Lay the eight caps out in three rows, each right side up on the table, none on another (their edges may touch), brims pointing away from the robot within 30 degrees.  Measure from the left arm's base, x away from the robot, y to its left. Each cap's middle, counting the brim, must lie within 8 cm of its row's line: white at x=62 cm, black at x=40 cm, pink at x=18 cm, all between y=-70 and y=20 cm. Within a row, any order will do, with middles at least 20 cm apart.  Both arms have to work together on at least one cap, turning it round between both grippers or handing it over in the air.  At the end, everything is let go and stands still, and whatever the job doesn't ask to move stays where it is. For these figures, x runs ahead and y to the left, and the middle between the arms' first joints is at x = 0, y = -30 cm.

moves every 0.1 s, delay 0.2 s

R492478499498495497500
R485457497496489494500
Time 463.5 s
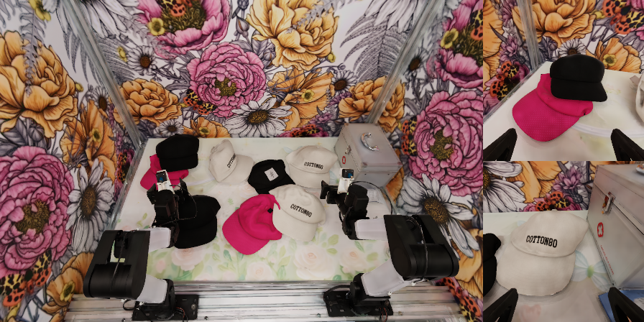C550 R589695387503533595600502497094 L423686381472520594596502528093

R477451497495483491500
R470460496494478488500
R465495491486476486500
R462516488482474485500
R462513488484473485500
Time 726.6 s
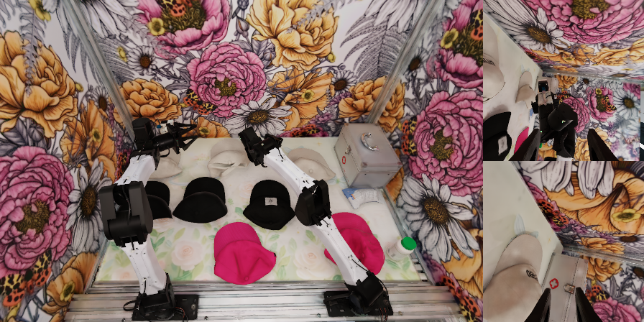C550 R538679429562535570523406527027 L452651415582510557505401511048

done
